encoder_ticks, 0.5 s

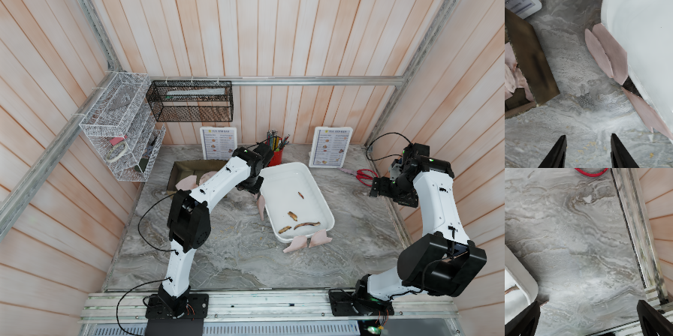R joints -21 87 85 -73 0 0, 294 -415 199, 24 -9 -97, -36 -93 0, 94. L joints -36 120 113 -73 -15 -13, 385 76 139, 28 12 -95, -35 -91 -22, 41. Camera -110 52 879, 63 0 -78, -1 -100 -1
1813,3034,3015,1213,2053,2051,94,1637,3418,3335,1219,1872,1902,41

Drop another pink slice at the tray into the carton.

1813,3034,3015,1213,2053,2051,94,1493,3538,3481,1130,1797,1344,28
